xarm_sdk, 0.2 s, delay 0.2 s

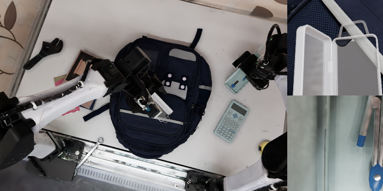R 459 -335 47, 26 -1 -97, -51 -85 -13, 92. L 251 -14 108, -16 -68 -71, -78 53 -33, 89. Camera 154 1 749, 16 4 -99, 24 -97 0
right.set_servo_cartesian([459.3, -334.6, 47.1, -172.5, -12.8, -32.7])
right.set_gripper_position(842)
left.set_servo_cartesian([250.7, -14.2, 108.0, -154.9, -38.0, -140.4])
left.set_gripper_position(810)

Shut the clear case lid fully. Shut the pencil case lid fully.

right.set_servo_cartesian([452.7, -337.2, 24.9, -174.2, -11.1, -33.0])
right.set_gripper_position(845)
left.set_servo_cartesian([248.9, -16.1, 98.2, -155.2, -38.9, -140.0])
left.set_gripper_position(816)
